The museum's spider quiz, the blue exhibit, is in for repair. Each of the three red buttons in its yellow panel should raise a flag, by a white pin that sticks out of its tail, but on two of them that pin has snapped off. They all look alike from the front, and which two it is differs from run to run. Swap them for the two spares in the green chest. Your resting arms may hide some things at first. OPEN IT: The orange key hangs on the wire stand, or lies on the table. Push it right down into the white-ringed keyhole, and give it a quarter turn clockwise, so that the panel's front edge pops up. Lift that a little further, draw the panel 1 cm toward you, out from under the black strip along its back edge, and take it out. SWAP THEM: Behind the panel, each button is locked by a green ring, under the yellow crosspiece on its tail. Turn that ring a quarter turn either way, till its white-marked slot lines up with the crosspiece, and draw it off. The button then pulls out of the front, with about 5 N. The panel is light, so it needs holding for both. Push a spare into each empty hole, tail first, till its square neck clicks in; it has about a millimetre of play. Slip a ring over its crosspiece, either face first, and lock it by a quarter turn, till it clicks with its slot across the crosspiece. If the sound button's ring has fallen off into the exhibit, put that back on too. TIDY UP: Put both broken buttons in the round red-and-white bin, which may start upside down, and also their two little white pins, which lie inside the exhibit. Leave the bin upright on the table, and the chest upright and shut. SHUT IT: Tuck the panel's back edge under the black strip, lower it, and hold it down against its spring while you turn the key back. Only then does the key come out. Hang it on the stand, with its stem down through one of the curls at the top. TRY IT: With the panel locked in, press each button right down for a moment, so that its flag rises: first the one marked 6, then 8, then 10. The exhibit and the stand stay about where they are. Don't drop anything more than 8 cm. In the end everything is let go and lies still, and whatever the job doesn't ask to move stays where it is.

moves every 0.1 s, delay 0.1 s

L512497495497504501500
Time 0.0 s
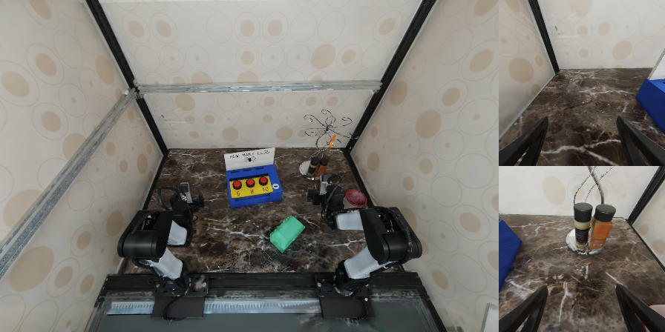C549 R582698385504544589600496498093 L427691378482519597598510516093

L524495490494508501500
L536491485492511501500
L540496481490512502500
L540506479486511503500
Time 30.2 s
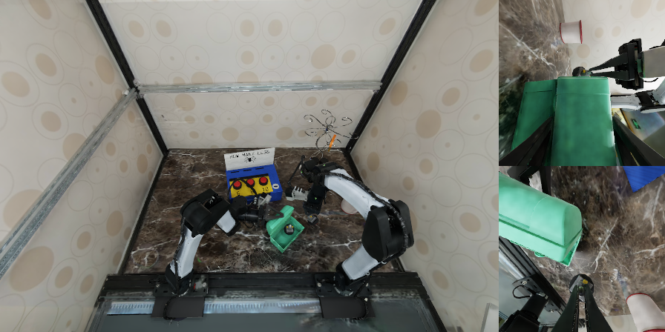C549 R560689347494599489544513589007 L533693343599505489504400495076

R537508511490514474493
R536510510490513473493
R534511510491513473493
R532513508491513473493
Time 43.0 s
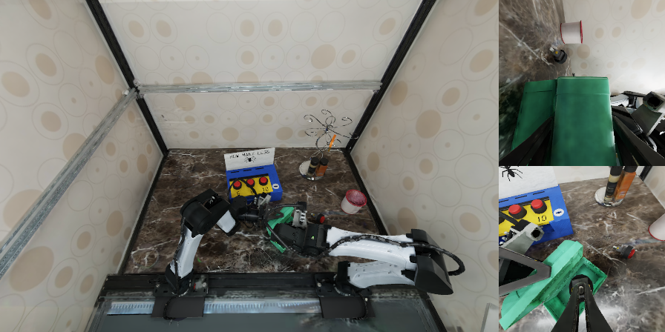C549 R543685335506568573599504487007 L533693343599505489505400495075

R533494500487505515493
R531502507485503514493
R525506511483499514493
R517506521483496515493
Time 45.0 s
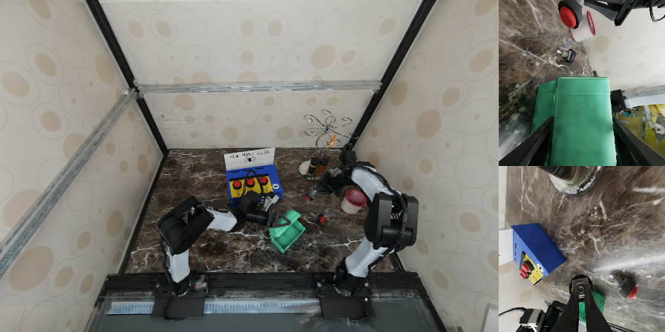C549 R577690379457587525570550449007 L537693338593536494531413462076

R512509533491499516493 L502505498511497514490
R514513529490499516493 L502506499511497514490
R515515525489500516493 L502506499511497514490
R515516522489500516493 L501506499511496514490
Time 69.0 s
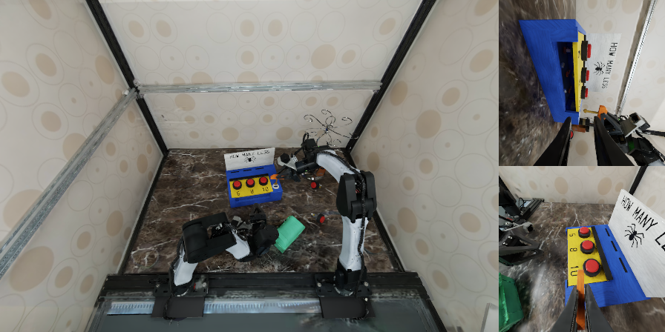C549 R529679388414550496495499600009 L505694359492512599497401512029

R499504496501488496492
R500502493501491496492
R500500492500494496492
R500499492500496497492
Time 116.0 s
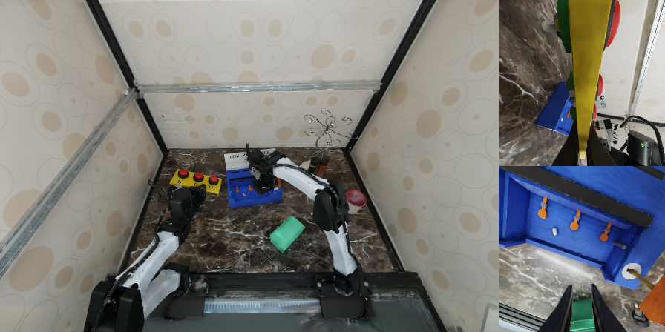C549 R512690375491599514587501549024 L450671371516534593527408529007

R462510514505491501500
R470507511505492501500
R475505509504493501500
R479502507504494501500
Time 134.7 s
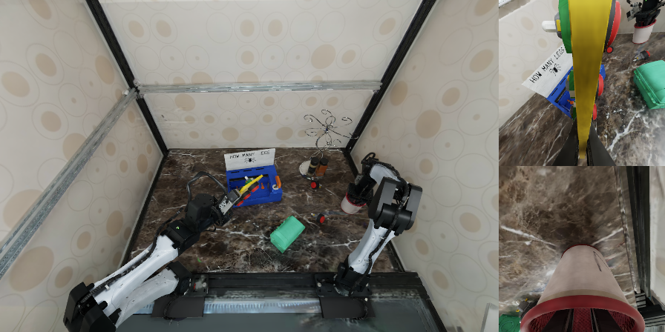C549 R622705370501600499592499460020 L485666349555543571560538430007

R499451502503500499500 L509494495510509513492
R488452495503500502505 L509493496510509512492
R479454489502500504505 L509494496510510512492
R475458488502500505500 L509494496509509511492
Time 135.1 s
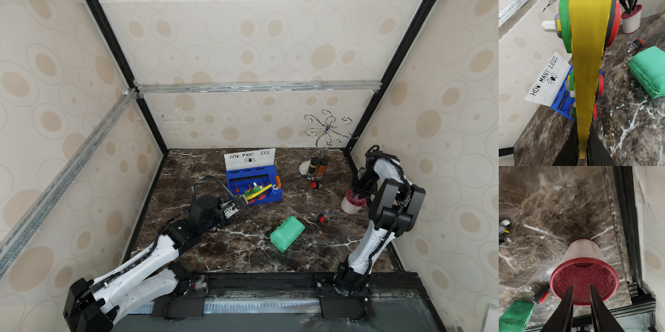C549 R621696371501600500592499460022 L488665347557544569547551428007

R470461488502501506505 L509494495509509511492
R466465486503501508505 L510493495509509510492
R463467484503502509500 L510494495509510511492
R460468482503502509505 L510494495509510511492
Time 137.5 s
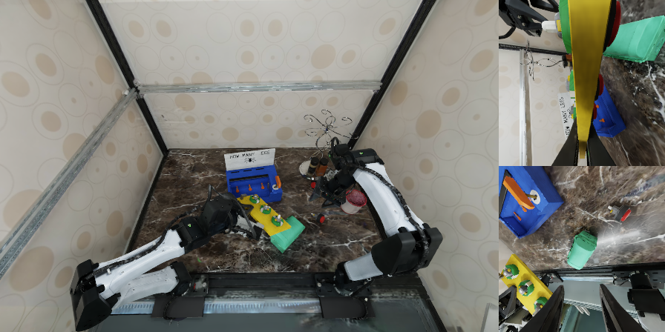C549 R561662344465594498586531460048 L502663339567548557475587457007

R469485488502504507505 L507495495507509506492
R460484485502503508500 L509495494508511507492
R470486491503503508500 L508496494506509505492
R471487494503504508500 L508497494506509506492
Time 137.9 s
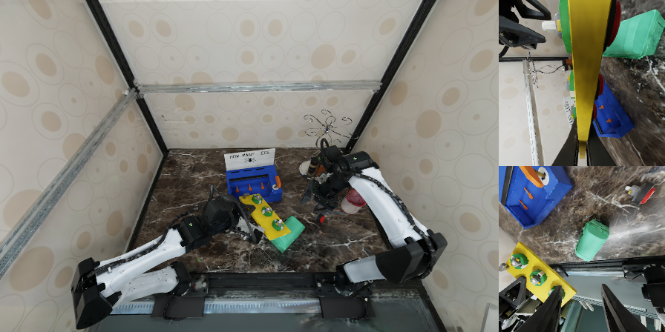C549 R550658338460592497584535459052 L503662338568548555464588468007

R467489494503505509500 L508497493507510507492
R459489490503503510500 L509496493509511507492
R469489495504504509500 L507496494506509505492
R471490499504505509508 L507496494506509505492
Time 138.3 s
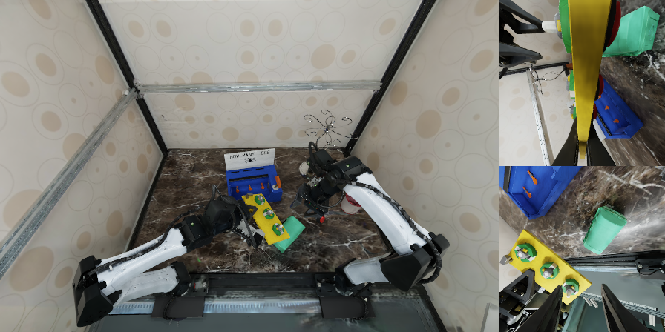C549 R540657333456590496582538458052 L505662337569549553456587478007

R472493501504505509508 L507496495506509505492
R471495499504503509505 L507496494506509505492
R473493500505503509500 L507497494504508504492
R477491503505503509500 L506497494503507503492
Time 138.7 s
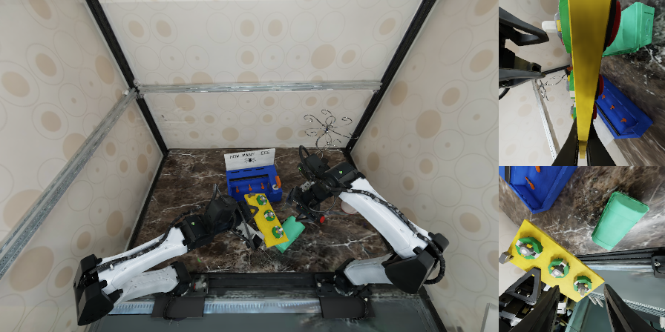C549 R533658330453588496580541456060 L506662336570549552450586486007

R482490504506503508500 L505497495502506502492
R485491505505502507500 L505497495502505502492
R487493504505502506500 L505498495502505502492
R488494504505501506500 L505497495502505502492
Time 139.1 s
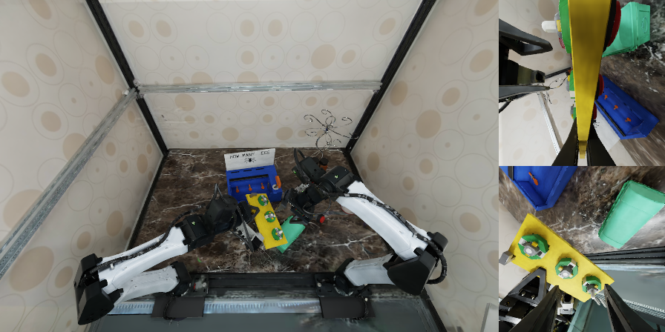C549 R528658329449586497577544454060 L507662336571549551447584492007

R488495504505501506500 L505498496502505503492
R488495505506501506500 L505497496502506503492
R489493505506500506500 L505497496502505502492
R491491505506500505500 L504498495501504501492
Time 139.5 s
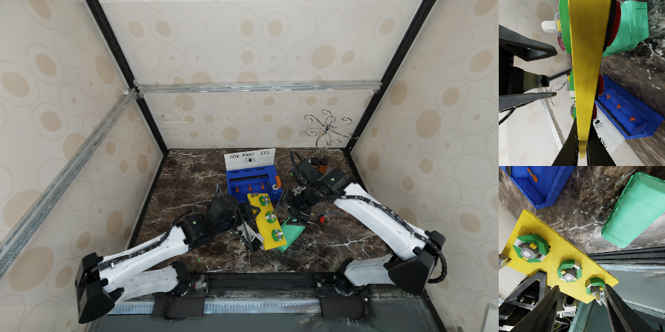C549 R525660329448585496576544453060 L508661335571550550444583498007

R494490506506501505500 L503499496
R495490506506501504500 L503499496
R496490506506500504500 L502499496
R497491506506500504500 L502499497
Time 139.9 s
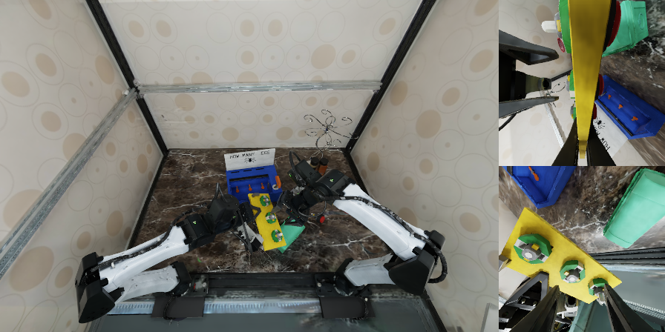C549 R524660329447585497576545453060 L508661335571550549443582500007

R498492505505500503500 L502499497
R498494504504500502500 L502498498
R499497503 L501498498
R500499502
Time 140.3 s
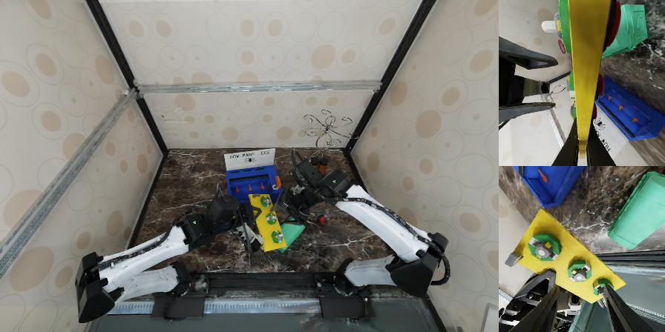C549 R523658329444583500574550455060 L508661334572550548443582501007

R500499501
hold
hold
hold
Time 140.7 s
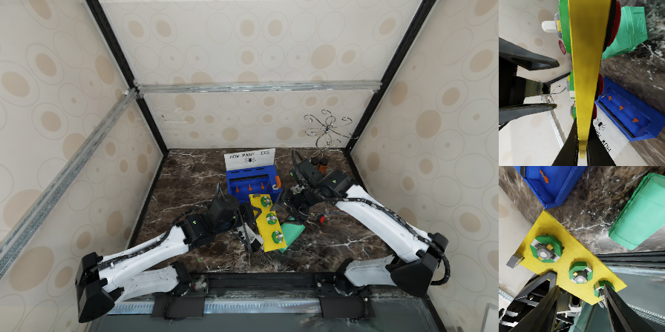C549 R523658330444583500574550455060 L508661334572550548443582500007

hold
R497502500
R494505500501500501500
R491509499
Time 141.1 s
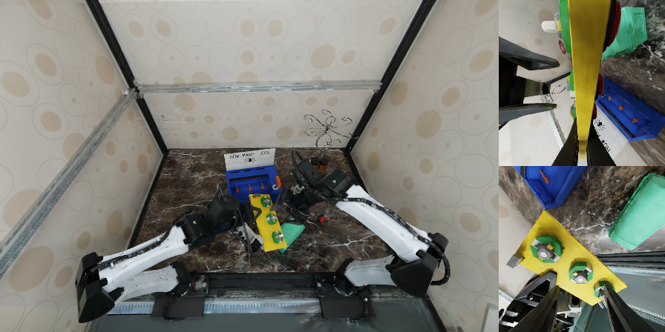C549 R523658330444583501574550456060 L508661334572550548443582500007

R491512500
R493512500
R494510501499503500500
R494511501499503500500
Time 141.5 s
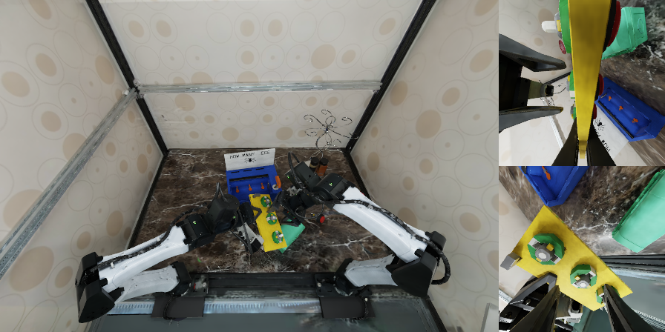C549 R521660329444583501574552458060 L508661334572550548443582500007

R495512500498503500500
R496512500498502499500
R496511500
R497510500
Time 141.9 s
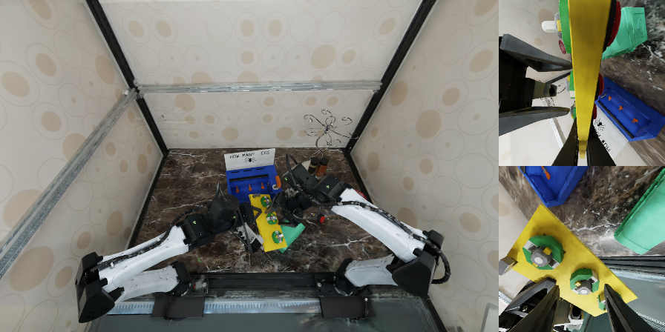C549 R519662330443582502574552457060 L508661334572550548443582500007

R498510500498502499500
R499509500498502499500
R500509500498502499500
R500508500497502499500
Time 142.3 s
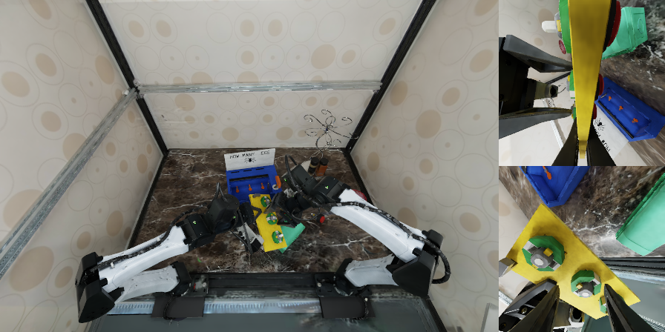C549 R518662330443582503573553457060 L508661334572550548443582500007

R501508499497502499500
R500506499
R500504499
hold
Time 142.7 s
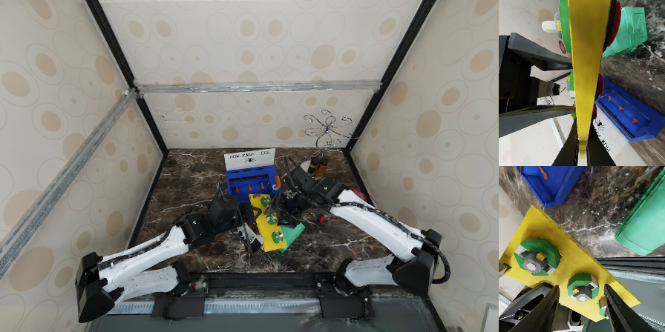C549 R518664330443582502573552455060 L508661334572550548443582500007

hold
hold
R499502500
R499503500
R499503500
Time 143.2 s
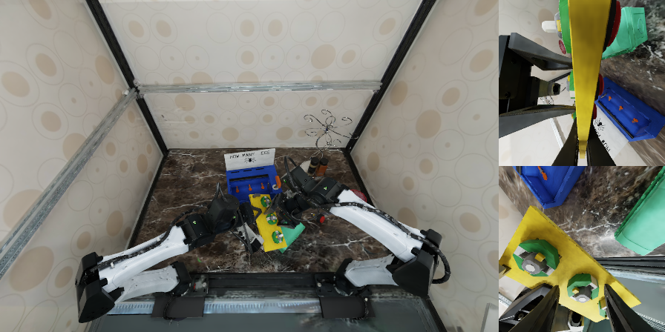C549 R518664330443582502573551455060 L508661334572550548443582500007

R499502500
hold
hold
hold
R500500500500500500466
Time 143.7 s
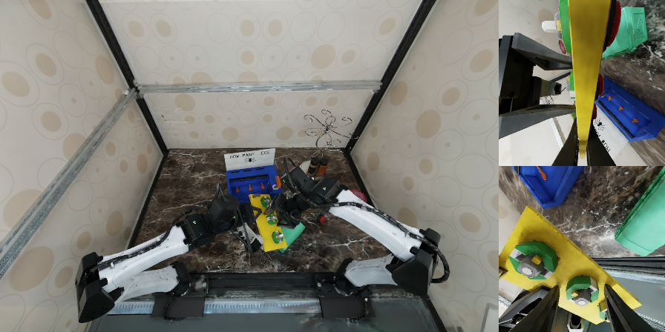C549 R518665330443582502573551455060 L508661334572550548443582500007

R500500500500499500466
R500500500500499500481
R499499500501500500487
R500499501501500500487
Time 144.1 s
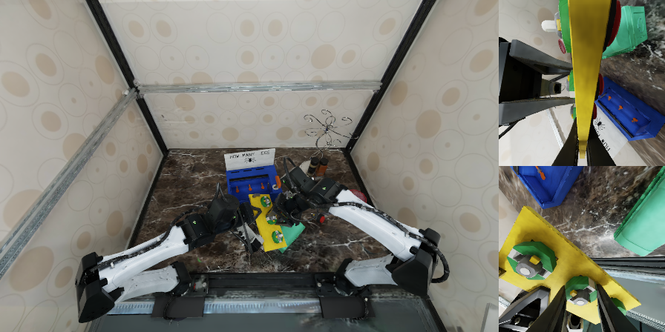C549 R518665330444583502573551454039 L508661334572550548443582500007

R500499501501500500487
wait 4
R499499500508489500490
R499499500515479500490
R499499500526464500490
R499499500533454499490
R500499500539446499490
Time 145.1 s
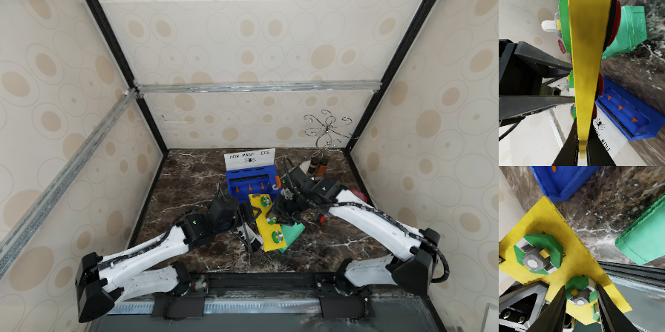C549 R518665330444583502580555477039 L508661334572550548443582500007

R500499500542442499490
R500499500543440499490
R500499500544439499490
R500499500541443499490
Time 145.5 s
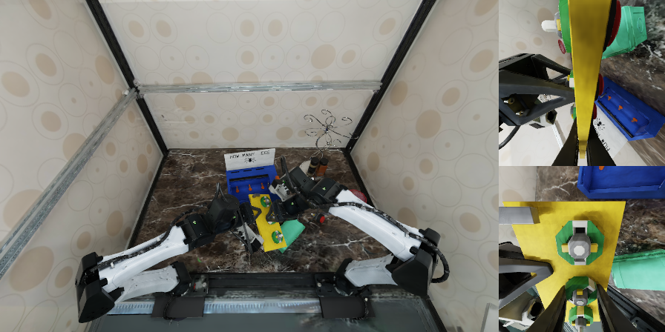C549 R518664330443582503576551540039 L508661334572550548443582500007

R500499500538447500490
R501499501528461500490
R502498502520473500490
R504496502512484500490
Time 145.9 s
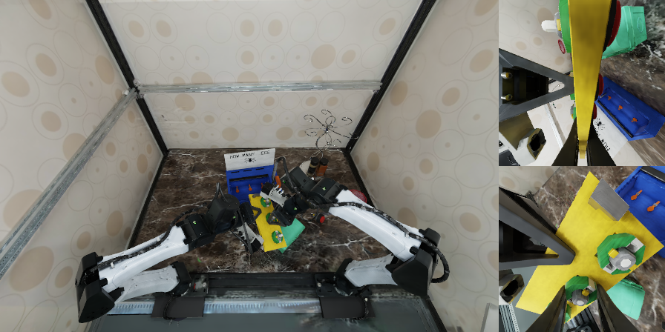C549 R517664329443582503547530583039 L508661334572550548443582500007

R506493501507491500490
R510487500504496500490
R514481500
R517476500
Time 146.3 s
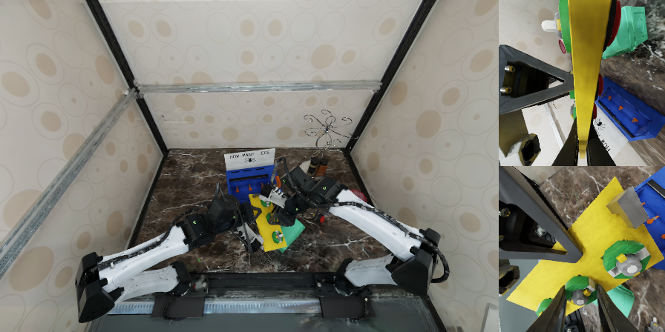C549 R518663330443582503538524590039 L509661334573549548444583500007

R519474499 L499503500
R516479499 L498505499
R512485498 L498506499498500502492
R508490498 L498506499
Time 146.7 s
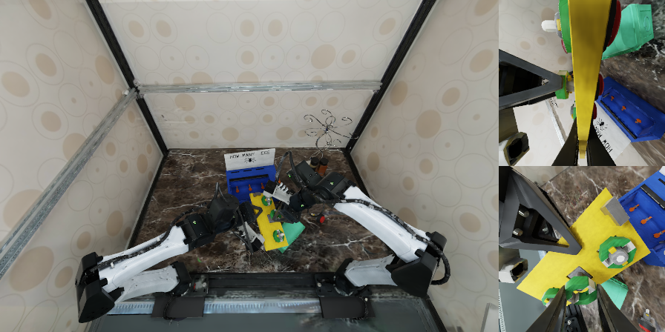C549 R521659330443582503538523590039 L509660334573548548445583501007

R506493497 L498504501
R505492497 L498502502
R504492498 L499501502
R503492498 L499501502
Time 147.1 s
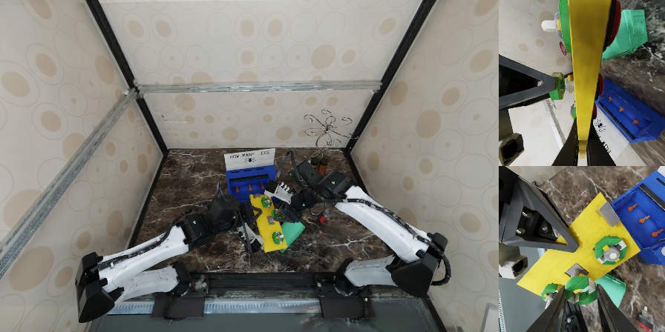C549 R522658330443582503538523590039 L509661334573550547444583500007

R502494498
R501498498
hold
hold
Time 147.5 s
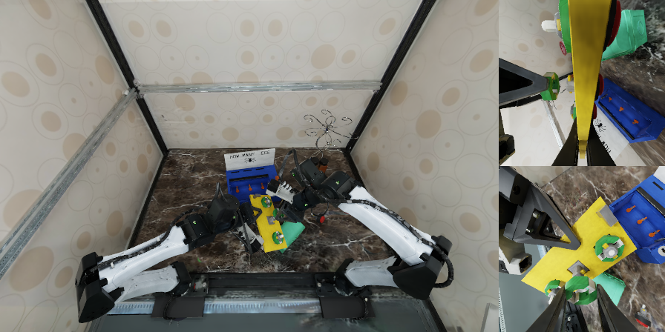C549 R523656330443582504538522590039 L509661334573550547444583500007

hold
R505500506498503497490
R512500512497506494490
R521503521496510489490
R528511527494512485490
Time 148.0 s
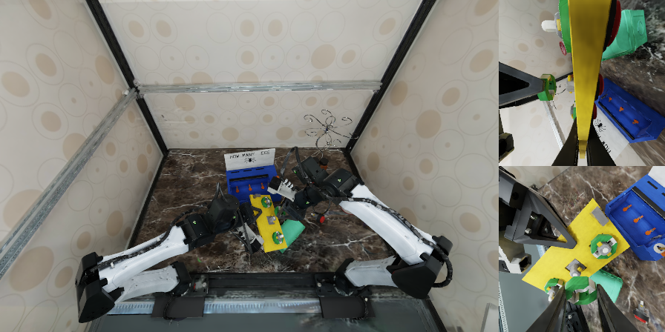C549 R525654332444583506542522588039 L509661334573550547444583500007

R524515520494510486490
R525521519494509486490
R527525519495509486490
R528525523495509486490
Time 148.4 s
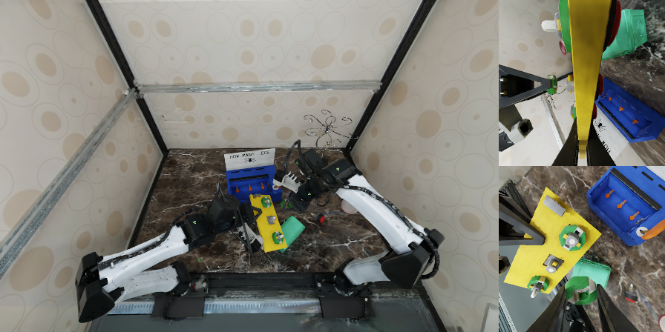C549 R532657339454589507554521582039 L509661334573550547443582500007

R529530526496509486490
R527533524496508487490
R527536524496508487490
R520532517496506490490
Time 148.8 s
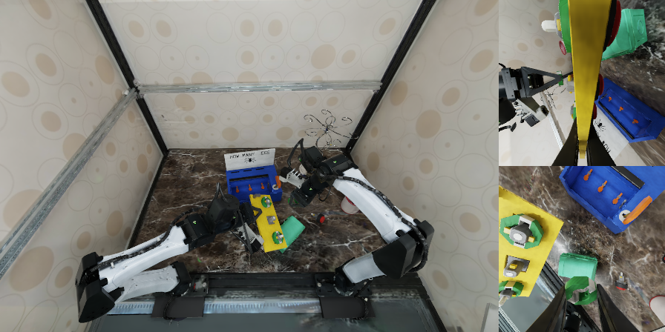C549 R541664347465593508564517575039 L509661334573550547443582500007

R518537516496505490490
R518540516497505490490
R520544519496506490490
R521548520496507489490
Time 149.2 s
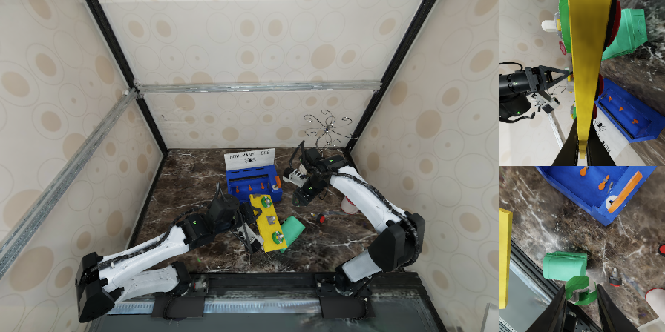C549 R546672352473596508570514570039 L509661334573550547443582500007

R519549519497507490490
R518549517497506490490
R517549516498507491490
R516551516498507491490
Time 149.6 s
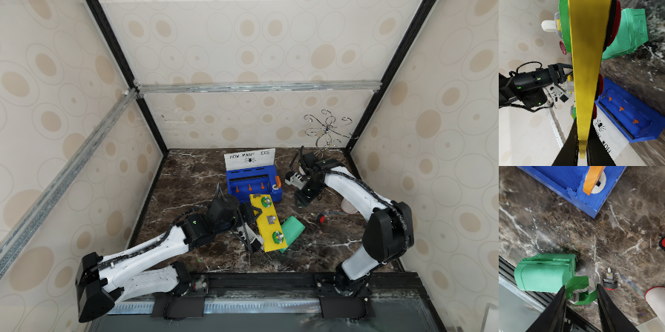C549 R552685357482598506576510565039 L509661334573550547444583500007

R515551514498507491490
R514552512497507491490
R512550511498507492490
R511547508498507493490
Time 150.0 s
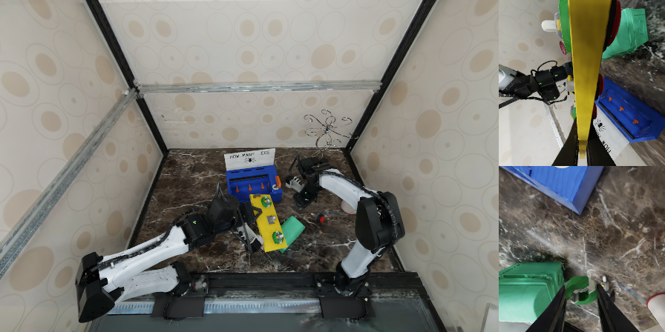C549 R555698362489599505579506561039 L509661334573550547444583500007

R509535505498506494490
R507530503499505495490
R506528501499504496490
R506529498498503496490
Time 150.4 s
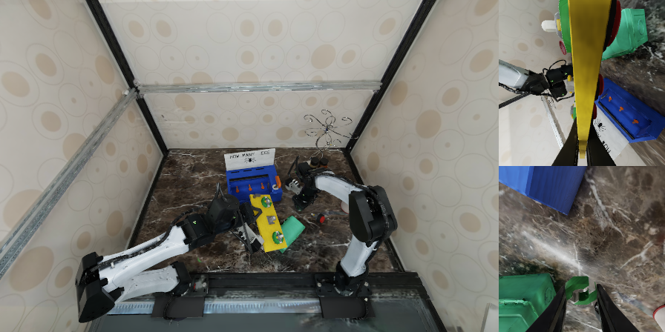C549 R556706365491599506581503558039 L509661334573550547444583500007

R507529496497503496490
R506526495497503497490
R506523495497503497490
R505522494497503497490
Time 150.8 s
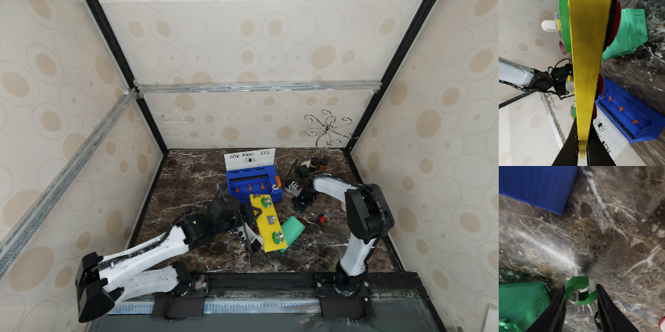C549 R557711365492599507581503558039 L509661334573550547444583500007

R505523494496503497490
R506521492496503497490
R506520492496502497490
R506518492496502497490
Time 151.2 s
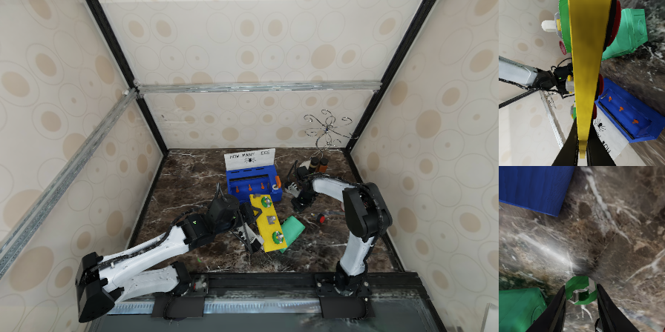C549 R557714366492599507582502558039 L509661334573550547444583500007

R506516492496502497490
R506515491496502497490
R506515490496502497490
R506514490495502497490
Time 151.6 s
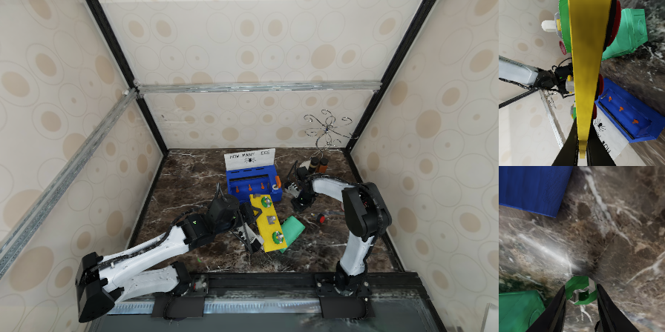C549 R557715366492599508582502557039 L509661334573550547444583500007

R506514490495502497517
R505511492496502497517
R504507494497502498513
R502503498
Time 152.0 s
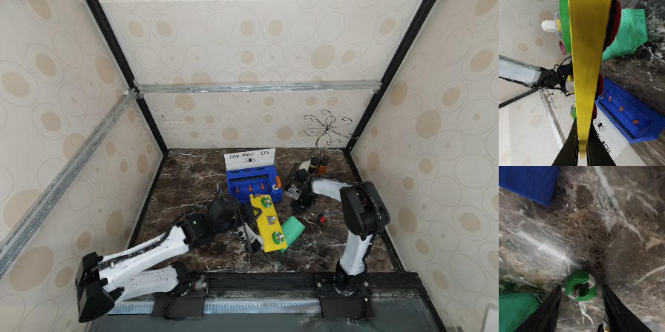C549 R558718364494600504582503556055 L509661334573550547444583500007

hold
hold
hold
hold
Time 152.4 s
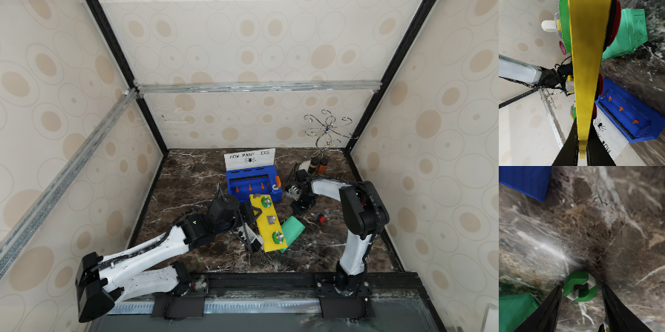C549 R558718364495600503583503556055 L509661334573550547444583500007

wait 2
R498489499
R497479498500500501500
R491460495499501505500
R484442495500503509500
R478426493501504512500
R474420487500505515500
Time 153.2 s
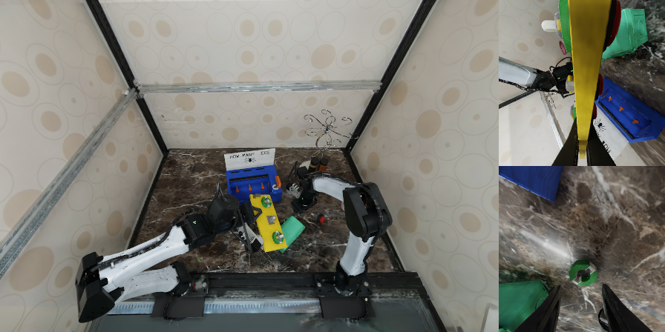C549 R557710363493600502584505553055 L509661334573550547444583500007

R471422479497506516500
R470425474495506516500
R469426471494506516500
R468425471494506516500
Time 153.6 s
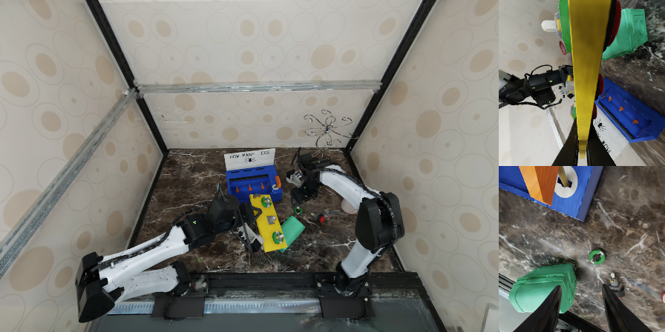C549 R551691362482598504586514549055 L509661334573550547444583500007

R466425470494506517505
R465426469495506518505
R460431467494507519500
R457435466494508520500
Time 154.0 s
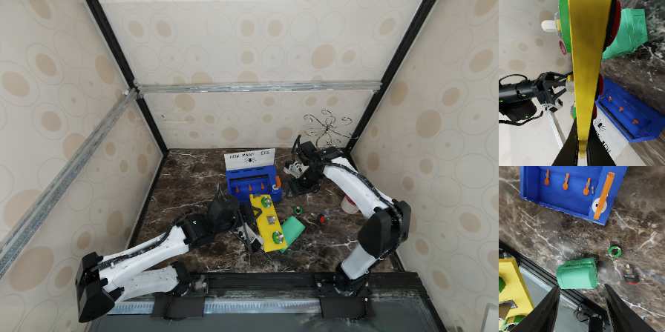C549 R541668356467594503586529542059 L509661334573550547444583500007

R457451470494507519500
R463465475495506517500
R469476481497506515500
R474480487499505513500
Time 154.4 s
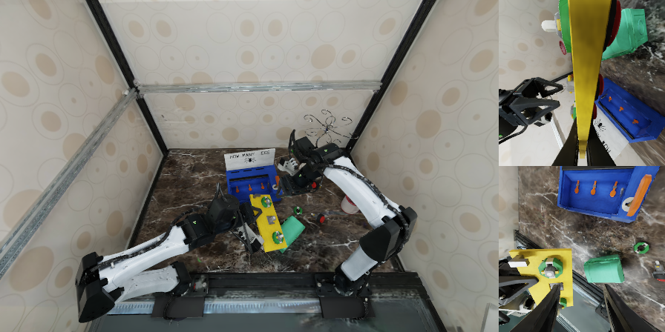C549 R529657349455589500584543534059 L509661334573550547444583500007

R478482491501503511500
R481485494502502510500
R483489495502501509500
R484491495502500509500
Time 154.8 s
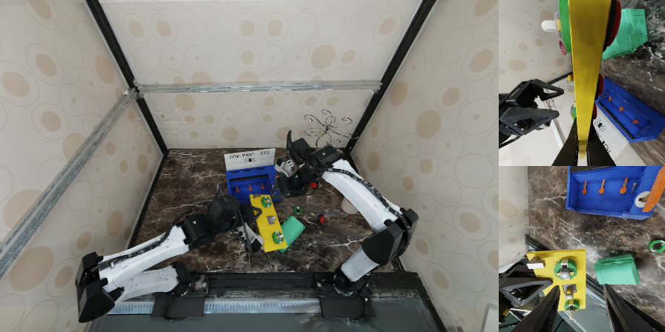C549 R525656347450587500583548529059 L509661334573550547444583500007

R485490495503500509500
R485489495504499509500
R484488495504499508500
R486486496504499508500
